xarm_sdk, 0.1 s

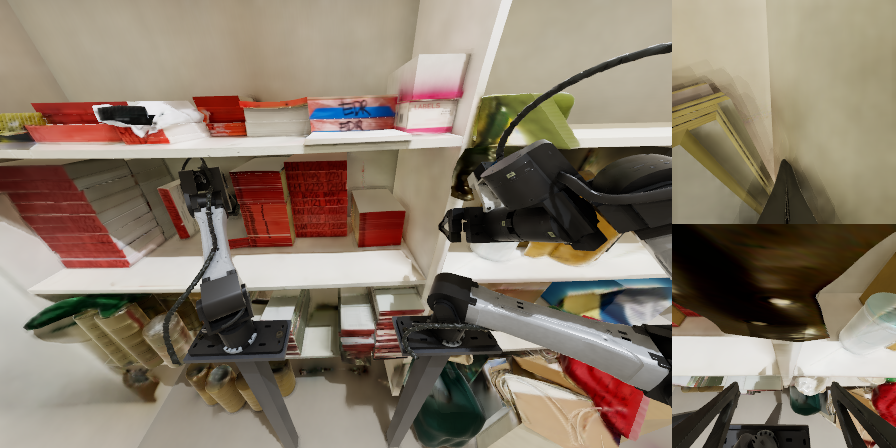R 109 -274 224, 84 0 -55, 0 -100 1, 93. L 575 472 35, 53 -1 -85, 85 2 53, 0. Camera -242 12 443, 86 -1 -50, -2 -100 -2
right.set_servo_cartesian([108.7, -274.0, 224.2, 178.8, -56.7, 1.2])
right.set_gripper_position(850)
left.set_servo_cartesian([574.6, 472.0, 35.5, 147.7, 1.3, 90.7])
left.set_gripper_position(0)

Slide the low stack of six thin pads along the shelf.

right.set_servo_cartesian([108.8, -274.0, 224.2, 178.8, -56.8, 1.2])
left.set_servo_cartesian([577.3, 468.5, 42.1, 148.2, 2.0, 89.8])
